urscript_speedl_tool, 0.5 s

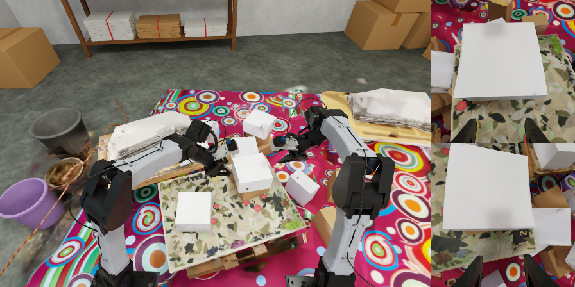R 229 638 523, -62 78 9, -16 -24 96, 44. L 31 650 482, 71 69 10, 14 -1 -99, 51. Camera 1026, -1 73 68, 100 2 0

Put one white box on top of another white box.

speedl(in_tool([-0.012, -0.005, 0.016, 0.00, -0.01, 0.00]), a=5) # right
rq_move(131) # right
speedl(in_tool([-0.013, 0.000, 0.014, 0.01, 0.00, 0.00]), a=5) # left
rq_move(117) # left
